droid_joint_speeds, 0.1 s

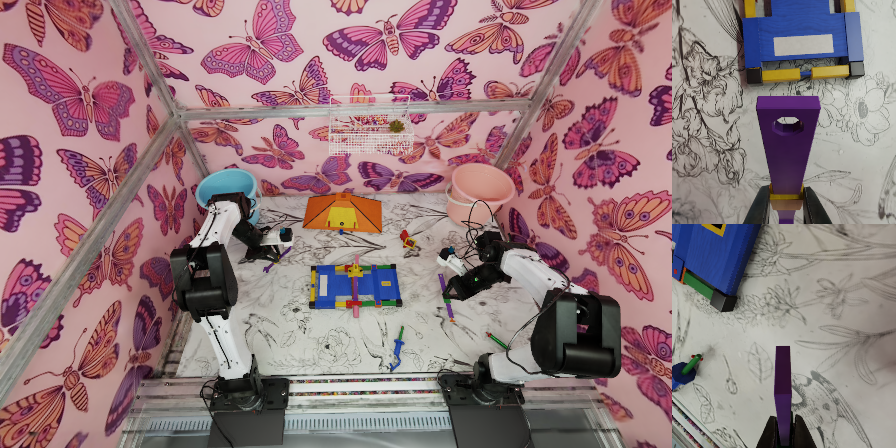R joints -7 85 52 -60 -26 -35, 234 -258 91, 3 45 -89, 45 -80 -39, 8. L joints 5 113 96 -81 28 102, 350 257 138, -7 -49 -87, -100 8 4, 18. Camera -118 65 872, 63 0 -78, -2 -100 -2

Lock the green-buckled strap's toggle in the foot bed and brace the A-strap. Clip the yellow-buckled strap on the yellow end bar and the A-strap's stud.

[0.13, -0.11, -0.15, 0.26, -0.37, -0.36, 1.00, -0.05, 0.04, -0.24, 0.08, 0.65, -0.01, 0.97]
